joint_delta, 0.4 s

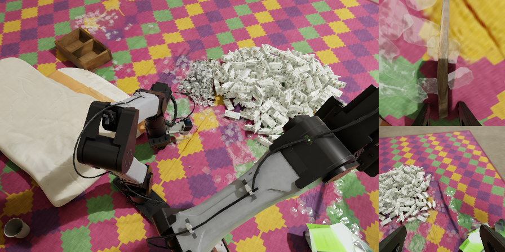R joints -21 75 106 -67 -10 -7, 312 -220 409, 81 -12 -57, -15 -99 0, 92. L joints 28 77 35 -47 2 60, 167 216 13, 3 -2 -100, -52 -85 0, 35. Camera -107 -171 863, 39 36 -85, 68 -74 0

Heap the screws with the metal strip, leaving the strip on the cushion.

L500501496503504500465
